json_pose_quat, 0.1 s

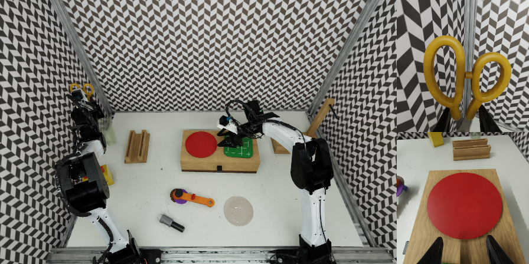R 441 -27 139, 3 83 -55, 100 -3 0, 51. L 536 530 290, 92 38 5, 38 -92 0, 34. Camera -119 57 879, 63 1 -77, 0 -100 -2
{"right": {"position": [0.441, -0.027, 0.139], "rotation": [0.328, -0.633, -0.614, -0.341], "gripper": 0.051}, "left": {"position": [0.536, 0.530, 0.290], "rotation": [0.141, -0.675, -0.136, -0.711], "gripper": 0.034}}

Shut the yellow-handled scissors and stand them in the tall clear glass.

{"right": {"gripper": 0.050}, "left": {"position": [0.537, 0.529, 0.299], "rotation": [0.145, -0.661, -0.132, -0.725], "gripper": 0.000}}
